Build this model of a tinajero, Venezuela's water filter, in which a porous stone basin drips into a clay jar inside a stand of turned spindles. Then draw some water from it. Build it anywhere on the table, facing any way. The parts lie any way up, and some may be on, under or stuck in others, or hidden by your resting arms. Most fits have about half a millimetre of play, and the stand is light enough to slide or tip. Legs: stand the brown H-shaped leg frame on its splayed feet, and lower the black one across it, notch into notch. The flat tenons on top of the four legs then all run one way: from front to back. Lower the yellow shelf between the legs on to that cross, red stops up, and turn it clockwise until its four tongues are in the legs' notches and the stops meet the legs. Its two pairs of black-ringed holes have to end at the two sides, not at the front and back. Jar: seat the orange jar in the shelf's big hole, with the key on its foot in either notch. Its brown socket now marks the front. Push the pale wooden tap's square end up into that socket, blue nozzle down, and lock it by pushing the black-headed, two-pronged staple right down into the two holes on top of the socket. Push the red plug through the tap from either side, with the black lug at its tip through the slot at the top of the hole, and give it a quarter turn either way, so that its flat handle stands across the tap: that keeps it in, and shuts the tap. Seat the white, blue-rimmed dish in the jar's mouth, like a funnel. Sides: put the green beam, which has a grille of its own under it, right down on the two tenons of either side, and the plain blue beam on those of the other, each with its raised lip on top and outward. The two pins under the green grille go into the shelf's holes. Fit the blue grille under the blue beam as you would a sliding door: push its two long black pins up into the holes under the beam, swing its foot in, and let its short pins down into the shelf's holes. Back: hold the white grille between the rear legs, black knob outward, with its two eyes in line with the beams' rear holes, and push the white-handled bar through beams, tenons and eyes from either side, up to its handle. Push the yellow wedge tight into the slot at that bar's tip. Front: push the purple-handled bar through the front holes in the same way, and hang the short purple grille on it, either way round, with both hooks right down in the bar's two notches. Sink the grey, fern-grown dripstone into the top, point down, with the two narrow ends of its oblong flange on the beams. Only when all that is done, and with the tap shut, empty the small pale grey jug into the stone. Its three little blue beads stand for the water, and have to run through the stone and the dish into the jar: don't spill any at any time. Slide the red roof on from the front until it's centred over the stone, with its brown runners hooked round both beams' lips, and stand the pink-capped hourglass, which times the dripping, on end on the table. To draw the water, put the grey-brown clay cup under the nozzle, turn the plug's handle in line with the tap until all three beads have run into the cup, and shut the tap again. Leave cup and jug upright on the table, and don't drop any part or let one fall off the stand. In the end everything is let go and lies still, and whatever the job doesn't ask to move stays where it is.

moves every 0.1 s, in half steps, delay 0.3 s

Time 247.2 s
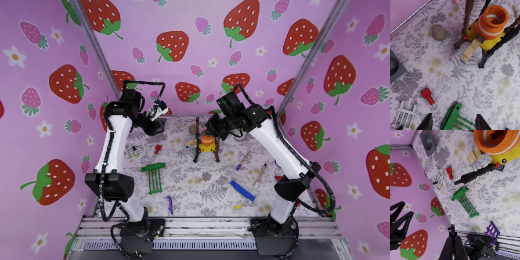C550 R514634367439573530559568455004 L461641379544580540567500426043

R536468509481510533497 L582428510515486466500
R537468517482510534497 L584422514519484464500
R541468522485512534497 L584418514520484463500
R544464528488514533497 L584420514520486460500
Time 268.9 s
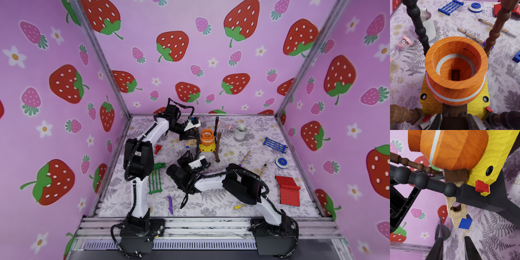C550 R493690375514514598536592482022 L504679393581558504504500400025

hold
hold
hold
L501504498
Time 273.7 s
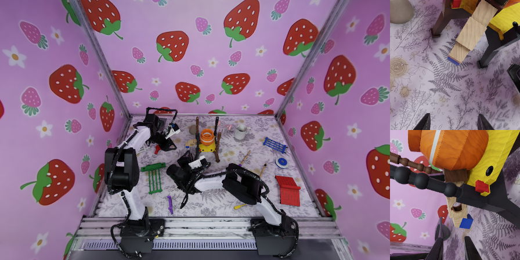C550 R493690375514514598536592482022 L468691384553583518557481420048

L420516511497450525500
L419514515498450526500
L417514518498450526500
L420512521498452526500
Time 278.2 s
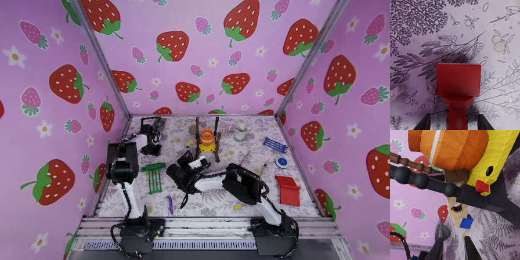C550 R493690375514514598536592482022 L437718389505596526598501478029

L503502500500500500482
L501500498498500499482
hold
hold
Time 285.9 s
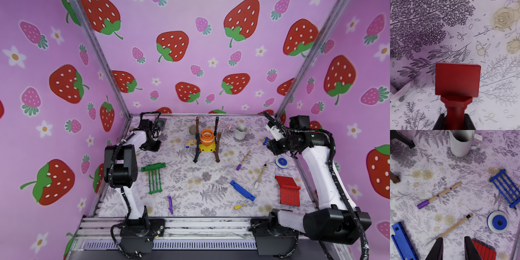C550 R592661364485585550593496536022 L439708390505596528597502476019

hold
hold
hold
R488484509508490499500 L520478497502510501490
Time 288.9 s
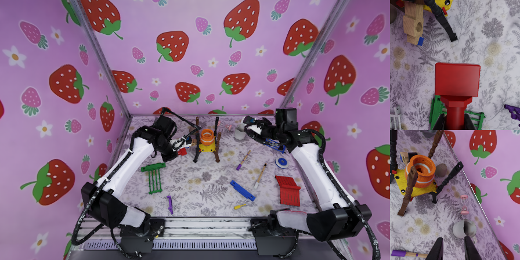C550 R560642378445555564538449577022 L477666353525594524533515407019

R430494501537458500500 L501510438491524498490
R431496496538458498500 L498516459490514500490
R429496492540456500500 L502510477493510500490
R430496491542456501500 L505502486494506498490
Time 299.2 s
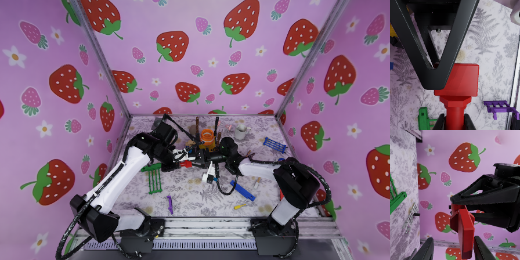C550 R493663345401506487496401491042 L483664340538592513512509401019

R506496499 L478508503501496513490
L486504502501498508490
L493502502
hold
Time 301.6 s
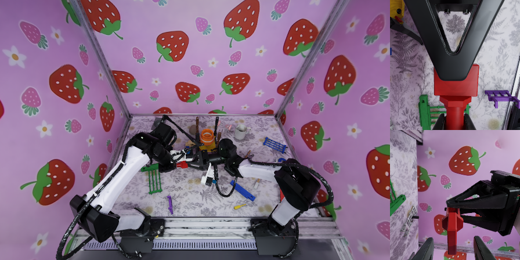C550 R491663342401506486495401489042 L478665340530594514515510402019

R475490507
R481492509
R484492508
R485492507
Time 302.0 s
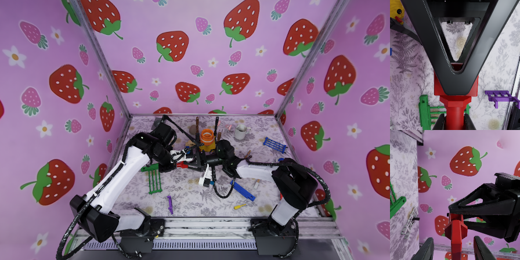C550 R488664341401506486495401489042 L478665340530594514515510402019

R485492507
R486492505
R493494502
R497496500
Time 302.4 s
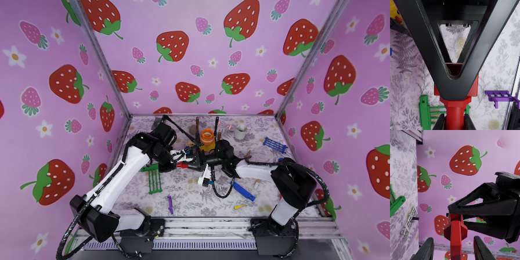C550 R487663342401506487496401489042 L478665340530594514515510402019

hold
R502500501498500499500
R503498502
hold
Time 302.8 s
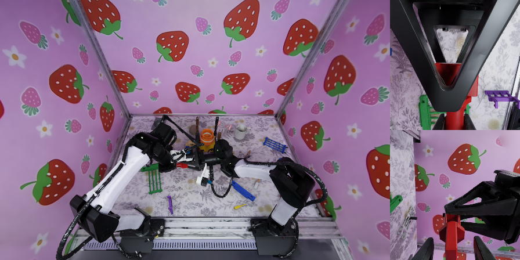C550 R487663343401505487496401489042 L478665340530594514515510402019

hold
hold
R504502501
R503502502
hold
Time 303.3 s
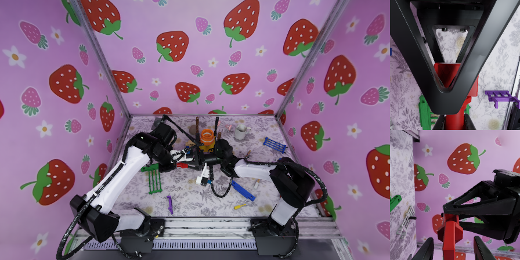C550 R486662343401505487497401489042 L478665340530594514515510402019

hold
hold
hold
hold
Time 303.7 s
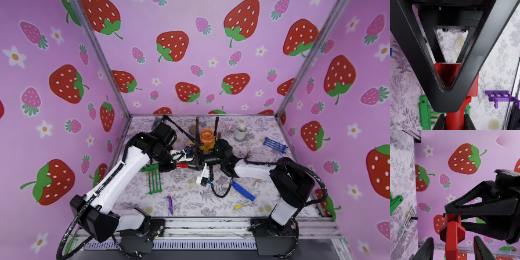C550 R486663343401506487496401490042 L478665340530594514515510402019

hold
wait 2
R501498498500500500460
R501498498500500500460
R501498498500500500480
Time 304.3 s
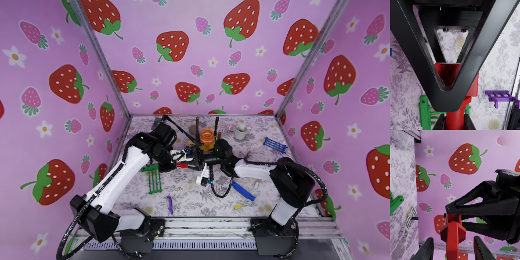C550 R486663343401506487495401490042 L478665340530594514515510402019

R501498498500500500492
R501498498500500500492
R501498498500500500492
hold
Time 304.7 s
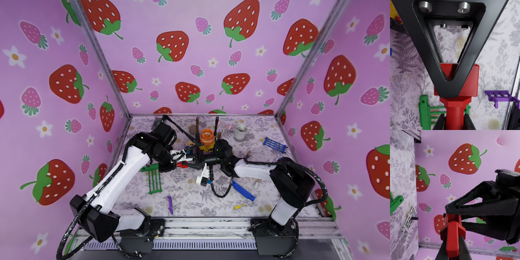C550 R486663343401506487495401490009 L478665340530594514515510402019

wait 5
L500502500500500500520
L500502500500500500520
L498502499500500500517
L498502499
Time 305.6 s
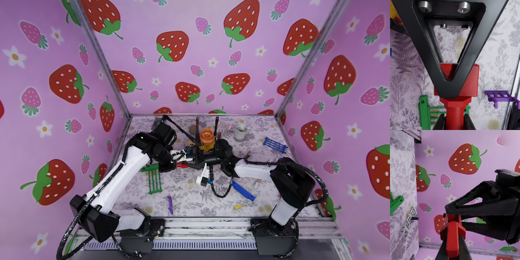C550 R487663343401506487495401491009 L478665340530594514515510402020

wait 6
L495492496
L491480496
L486464492
L484448488
L485452487
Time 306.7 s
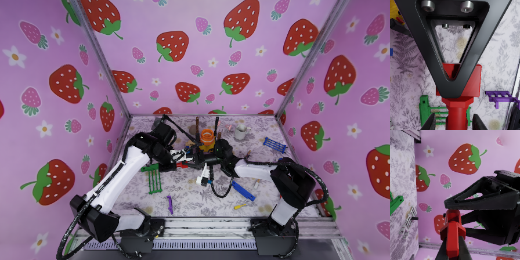C550 R487662342401506487495401490009 L478665340530594514515510402037

L486462482493502502500
R516496499 L490480483490502503500
R534494498497502498492 L493492485490502503500
R550496497488506496492 L497500488493500502500
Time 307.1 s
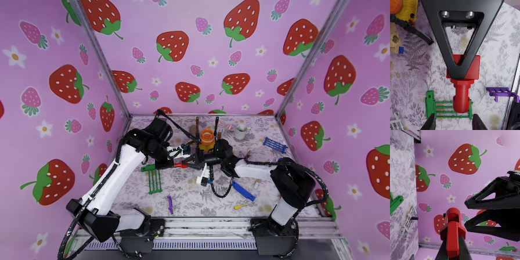C550 R487662342401506487496401490009 L476657340531594517516513402037

R558500498478510493492 L499500492
R542516501466514490492 L502498494
R526528505455518487492 L501498496
R509536512449522485492 L501498496
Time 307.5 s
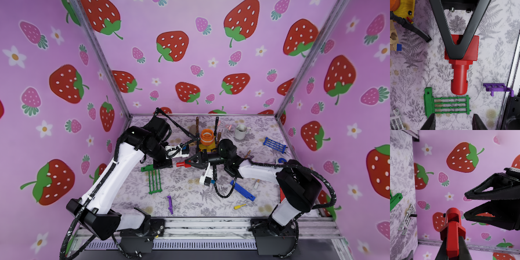C550 R493659342401505491496400492009 L475656339529594515515511402037

R503540520446528485492
R497542525447530488492
R495542526446532490492
R490540527446532492492
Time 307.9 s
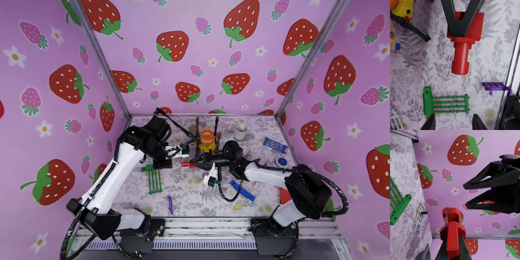C550 R496661343400507498492401512009 L475656339529595514515510402037

R487540531446534495492
R486544532446536495492 L504504518
R485550534447536498492 L505508534501500498500
R486552537448536499492 L508516560504500498500
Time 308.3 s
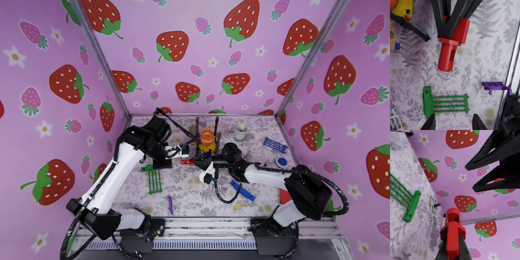C550 R495664347401510510494407535009 L475656339529595514515510402037

R487552538450538500492 L508520580508498499500
R491542528462530502492 L507512568511500498500
R491536526468526503492 L507514572512502497500
R494536525469524505492 L502514578514502498500
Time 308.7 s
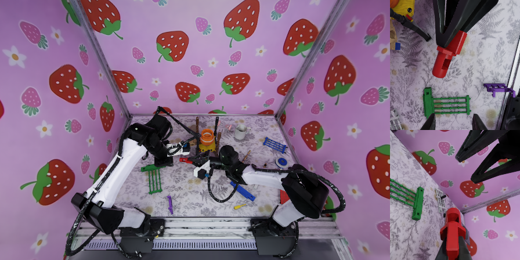C550 R493668350404514523501417556009 L475659345528595512517508402037

R491538526469524505492 L501520590514502498500
R491534523470524503492 L499528596514502498500
R490532520474522505492 L496530596516502499500
R490526520475522507492 L495528598517502497500
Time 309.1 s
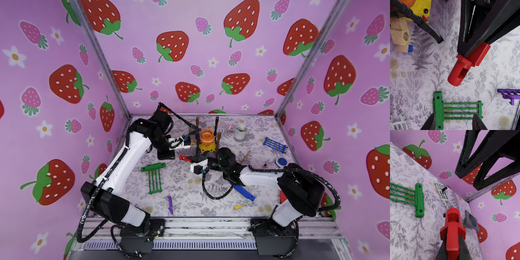C550 R492671354407515532511426567009 L476662355528595515519510402037

R493524517482516504492 L498516573514504498500
R493522517484516505492 L495520571514504498500
R493518517484516505492 L490524574514504498500
R490520517482518507492 L486532584514502501500
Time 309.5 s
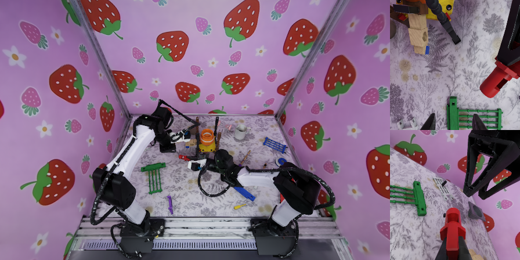C550 R491674355409517539519435573009 L474668368528594518520513403037

R489522519478522509492 L482538591514502501500
R488520523476524512492 L481540590514502501500
R490516520482520511492 L485524568514502501500
R489512524481522513492 L486518557513502499500
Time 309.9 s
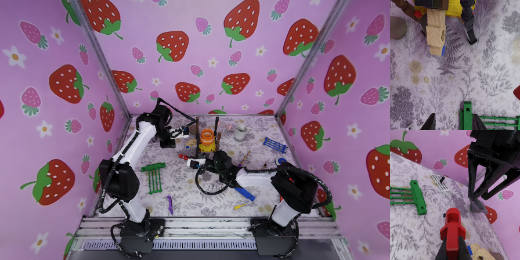C550 R491676357412518544526442577009 L472674378528594521520516403037

R488510526480526517492 L489514549513504499500
R485512527476530519492 L493510540510504500500
R486512529473532523492 L494508528507504500500
R489510532471536529492 L499502519507504500500
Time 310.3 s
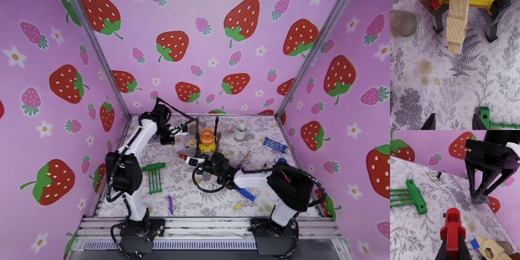C550 R490678359416520551537451579009 L470678386527593524521519404037

R491510536472538531492 L498498513507502500500
R493510532472540534492 L499498512
R493510532471540536492 L497498510
R495506531474540538492 L497500508
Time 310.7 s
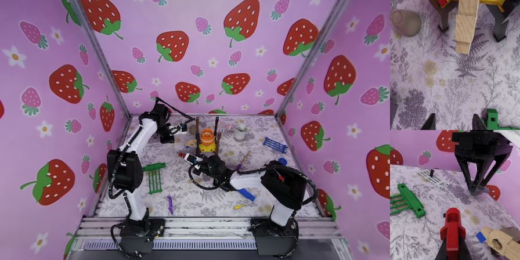C550 R489681361422520560553467578009 L469679389527593525520520404037

R496506529476540539492 L498500503
R500508527476540542492
R501510526476540542492
R504510525478540543492
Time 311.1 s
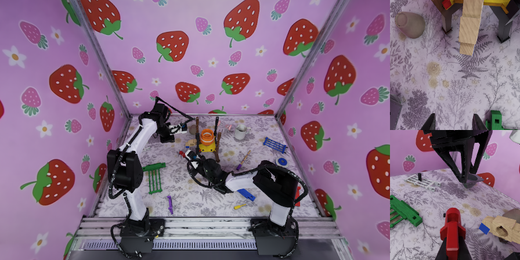C550 R489684364431518571569487571009 L469679390528592528520523405037

R505508524480540545492 L500502497
R506510522481540546492 L500504497
R509512519483538547492 L500502497
R510514517484538545492 L500502497
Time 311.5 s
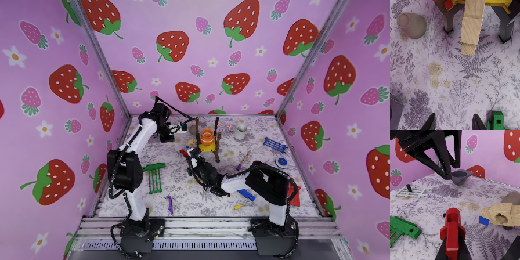C550 R489686366442515580581508558009 L469679390528592528520523405037

R511516516486536547492 L500502497
R512514514487536548492 L500502497
R513516512487536548492 L500502497
R514518511489536549492 L498502499
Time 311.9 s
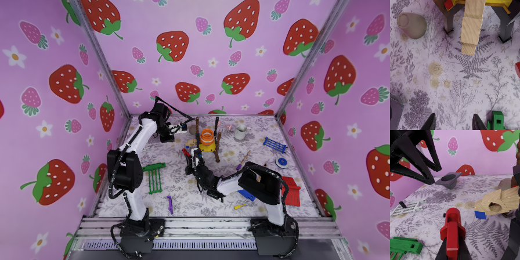C550 R490688368453511588586530542009 L469679390528592528520523405037

R514520511490536550492
R516524509492534548492
R517526507492534548492
R518524506493532547492
